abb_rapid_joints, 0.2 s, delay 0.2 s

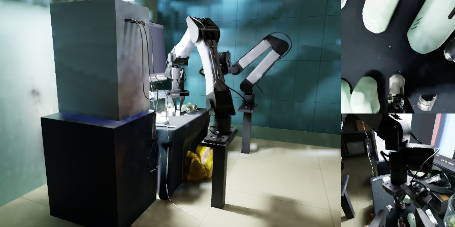R joints 5 51 10 39 -65 -2, 208 -131 196, 34 94 -1, 94 -34 -2, 36. L joints -43 116 84 -58 1 21, 273 55 27, 0 1 -100, -90 -43 0, 15. Camera -209 1203 270, 40 -89 -21, -91 -41 0
T_ROB_R: MoveAbsJ [5.4,50.9,10.0,38.8,-64.6,-1.7], vmax, fine, tool0;
T_ROB_R: g_MoveTo 36.0;
T_ROB_L: MoveAbsJ [-43.3,115.6,83.9,-58.0,0.7,20.7], vmax, fine, tool0;
T_ROB_L: g_MoveTo 15.0;

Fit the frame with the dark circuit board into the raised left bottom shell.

T_ROB_R: g_MoveTo 36.2;
T_ROB_L: MoveAbsJ [-42.6,108.6,81.1,-57.8,0.6,20.4], vmax, fine, tool0;
T_ROB_L: g_MoveTo 10.4;
